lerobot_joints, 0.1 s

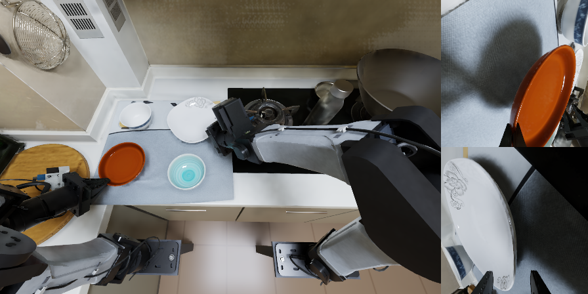R joints 37 103 53 3 -2 88, 353 45 54, 52 44 -73, -56 -47 -68, 36. L joints 67 85 39 -51 46 9, 186 354 63, 63 -36 -68, 59 -34 73, 3. Camera 39 10 554, 48 2 -88, 1 -100 -1
{"right_j1.pos": 37.1, "right_j2.pos": 102.6, "right_j3.pos": 53.0, "right_j4.pos": 2.8, "right_j5.pos": -2.3, "right_j6.pos": 87.7, "right_grip.pos": 39, "left_j1.pos": 66.9, "left_j2.pos": 84.6, "left_j3.pos": 39.0, "left_j4.pos": -51.1, "left_j5.pos": 46.4, "left_j6.pos": 9.2, "left_grip.pos": 3}

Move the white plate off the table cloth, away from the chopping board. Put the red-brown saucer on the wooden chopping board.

{"right_j1.pos": 37.2, "right_j2.pos": 102.7, "right_j3.pos": 53.1, "right_j4.pos": 3.0, "right_j5.pos": -2.1, "right_j6.pos": 87.9, "right_grip.pos": 39, "left_j1.pos": 66.9, "left_j2.pos": 84.6, "left_j3.pos": 39.0, "left_j4.pos": -51.1, "left_j5.pos": 46.4, "left_j6.pos": 9.2, "left_grip.pos": 0}
